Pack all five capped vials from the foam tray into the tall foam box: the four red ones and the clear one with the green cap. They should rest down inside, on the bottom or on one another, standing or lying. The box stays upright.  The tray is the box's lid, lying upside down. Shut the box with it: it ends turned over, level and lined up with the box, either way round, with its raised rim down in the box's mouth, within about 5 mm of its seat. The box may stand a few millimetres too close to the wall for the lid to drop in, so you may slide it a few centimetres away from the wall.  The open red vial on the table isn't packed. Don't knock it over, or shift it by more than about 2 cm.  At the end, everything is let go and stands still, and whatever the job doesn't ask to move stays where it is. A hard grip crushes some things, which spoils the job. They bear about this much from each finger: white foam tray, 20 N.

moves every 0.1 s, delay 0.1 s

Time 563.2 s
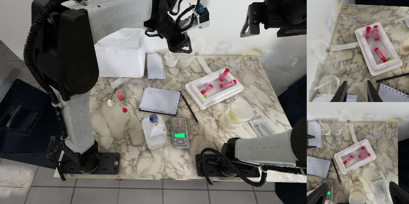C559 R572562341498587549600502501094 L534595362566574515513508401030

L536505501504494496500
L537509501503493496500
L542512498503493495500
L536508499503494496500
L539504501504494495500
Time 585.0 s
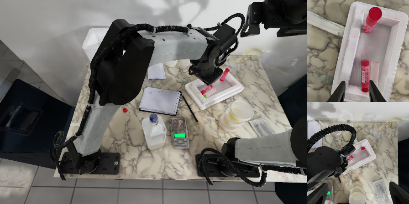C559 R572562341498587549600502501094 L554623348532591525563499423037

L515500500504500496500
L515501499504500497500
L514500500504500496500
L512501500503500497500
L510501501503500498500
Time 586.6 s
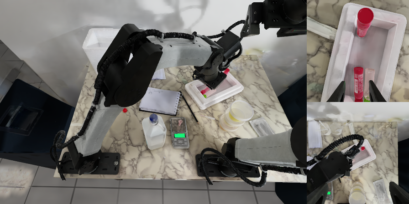C559 R572562341498587549600502501094 L558627347534590527563500423037

L501497501
L501497501
L501497501
L501498501
hold
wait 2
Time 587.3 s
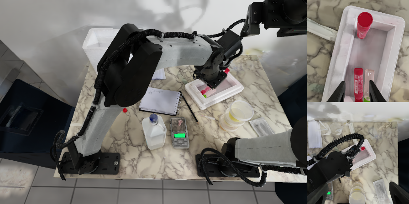C559 R572562341498587549600502501094 L559626347535590528563500423037

hold
L499505499499500501484
L498510499499500502484
L498515499498500503491
L497519498498500503500
L497520499498500503500
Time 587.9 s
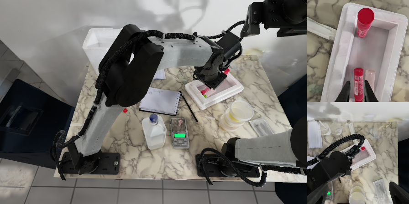C559 R572562341498587549600502501094 L559629347533591527563500423022

L498519499498500503500
L498518499498500503506
L498517499498500503506
L499510499
L500504500
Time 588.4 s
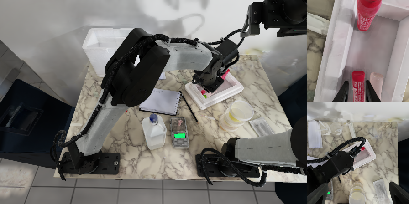C559 R572562341498587549600502501094 L558634347530592525563500423027

L500501500500500500482
L500501500500500500482
L499502500500500500490
L499502500500500500492
L499502500500500500492
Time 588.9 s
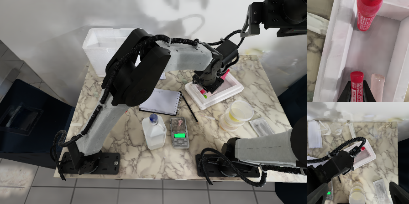C559 R572562341498587549600502501094 L558635347530592525563500423017

L499502499500500500492
L500488500501500498490
L501475501503500495490
L498463498503503495490
L498464498503503496490
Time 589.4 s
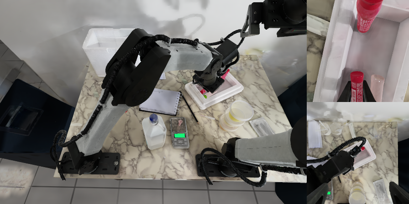C559 R572562341498587549600502501094 L558634347531592525563500423017

L498464498503502496490
L497470497502502497490
L497476497501502498490
L496478497501502498490
L496478497501502498490
